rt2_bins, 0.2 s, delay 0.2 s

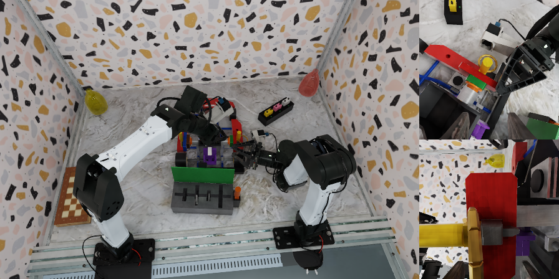R 294 -102 112, 38 93 -3, -1 -3 -100, 54. L 311 -48 207, 16 -67 -72, -89 -41 19, 38. Camera -157 17 910, 54 -3 -84, -8 -100 -2

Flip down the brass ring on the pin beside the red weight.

0 125 121 132 115 133 128 106 121 135 129 142 137 150 134
